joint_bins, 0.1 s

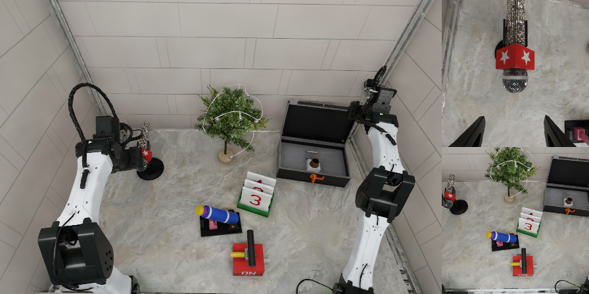R joints -17 137 138 -31 -6 -3, 646 -479 250, 85 -15 -51, 17 99 0, 31. L joints 9 89 84 -55 6 -2, 385 341 225, 50 -3 -86, 12 -99 10, 66. Camera -129 54 922, 65 -1 -76, 0 -100 1

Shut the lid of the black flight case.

127 121 116 138 128 128 73 128 128 128 128 128 128 180
